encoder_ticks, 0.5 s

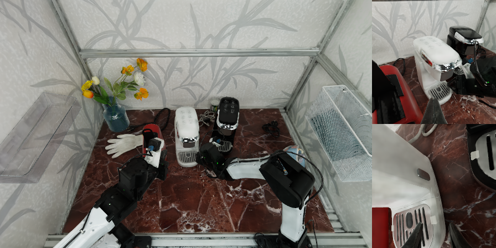R joints 43 112 57 12 14 58, 382 -6 40, 68 31 -66, -14 -84 -53, 32. L joints -36 42 35 -9 -12 -4, 262 147 262, 87 -40 -27, -42 -91 -1, 0. Camera -108 63 861, 65 1 -76, 0 -100 -1
2536,3323,2698,2188,2204,2703,32,1638,2528,2450,1942,1912,2006,0

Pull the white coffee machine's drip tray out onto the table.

2513,3371,2713,2234,2179,2679,31,1638,2528,2450,1942,1912,2006,0
